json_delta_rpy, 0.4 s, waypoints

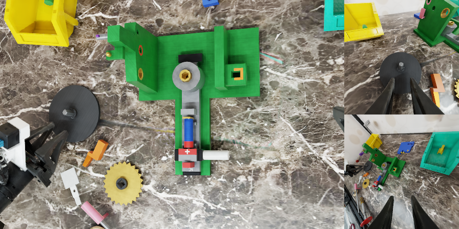R 342 -248 196, 51 56 -65, 44 -82 -36, 35. L 307 267 39, 75 -40 -53, -46 -89 2, 32. Camera 299 -189 692, 7 32 -95, 3 -95 -32

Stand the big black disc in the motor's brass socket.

{"right": {"position": {"x": 0.1, "y": 0.0, "z": -0.1}, "grip": 0.39}, "left": {"position": {"x": 6.9, "y": 1.1, "z": 8.0}, "rotation": {"roll": 0.5, "pitch": -2.5, "yaw": 1.3}, "grip": 0.34}}
